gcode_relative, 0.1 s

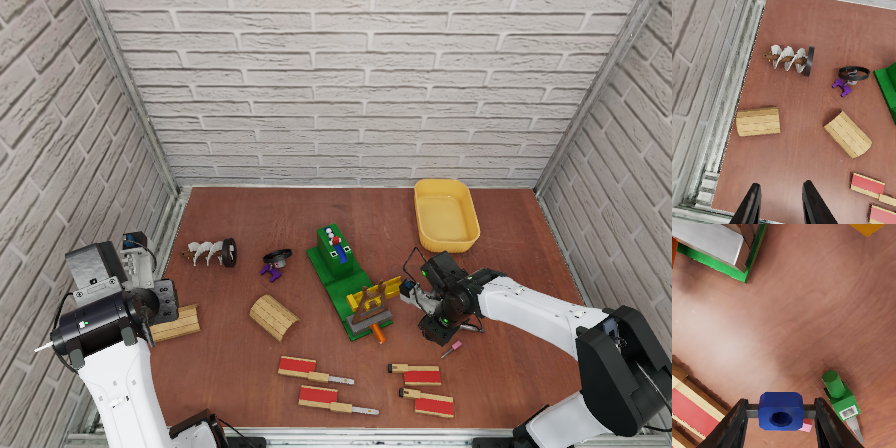R 253 -157 60, 16 10 -98, 76 -65 5, 50. L 208 380 283, 60 12 -79, 20 -98 0, 28. Camera -131 70 901, 63 0 -77, 0 -100 0

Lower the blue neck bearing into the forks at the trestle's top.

T1 G91 G1 X9.5 Y4.0 Z9.6 A2.2 B-2.7 C-1.6 S44.9
T2 G91 G1 X0.0 Y0.0 Z0.0 A0.0 B0.0 C0.0 S27.7
